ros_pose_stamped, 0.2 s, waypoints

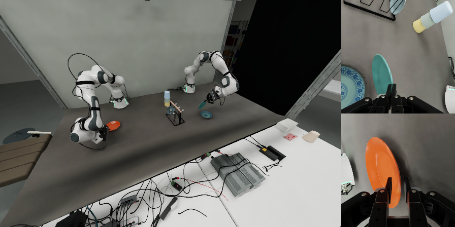R 427 -661 25, -68 39 -62, 53 -32 -78, 23. L 530 396 172, -60 -38 -70, -77 5 64, 4. Camera 1357 -377 828, -73 30 -62, 39 92 0
right_pose: {position: {x: 0.4273, y: -0.6608, z: 0.0252}, orientation: {x: -0.783, y: -0.446, z: 0.219, w: 0.374}}
right_gripper: {position: 0.0228}
left_pose: {position: {x: 0.5302, y: 0.3962, z: 0.1715}, orientation: {x: 0.681, y: -0.622, z: -0.102, w: 0.373}}
left_gripper: {position: 0.0041}

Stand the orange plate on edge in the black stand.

right_pose: {position: {x: 0.4266, y: -0.6605, z: 0.0279}, orientation: {x: -0.782, y: -0.446, z: 0.219, w: 0.377}}
right_gripper: {position: 0.0229}
left_pose: {position: {x: 0.5681, y: 0.3263, z: 0.1547}, orientation: {x: 0.566, y: -0.674, z: 0.040, w: 0.474}}
left_gripper: {position: 0.0000}
